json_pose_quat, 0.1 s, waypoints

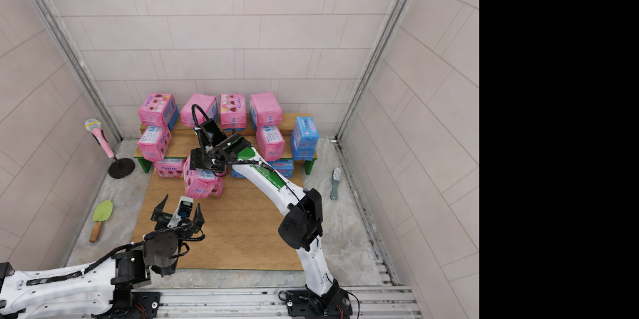R 386 77 238, 38 50 -78, -18 87 46, 67. L 227 113 259, 99 -7 -8, 10 90 42, 92. Camera -105 -59 860, 64 0 -77, -1 -100 -1
{"right": {"position": [0.386, 0.077, 0.238], "rotation": [0.210, -0.040, 0.943, 0.255], "gripper": 0.067}, "left": {"position": [0.227, 0.113, 0.259], "rotation": [0.667, 0.185, 0.711, 0.125], "gripper": 0.092}}

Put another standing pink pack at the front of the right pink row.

{"right": {"position": [0.372, 0.077, 0.238], "rotation": [0.214, -0.125, 0.937, 0.248], "gripper": 0.025}, "left": {"position": [0.219, 0.154, 0.252], "rotation": [0.646, 0.203, 0.721, 0.145], "gripper": 0.093}}
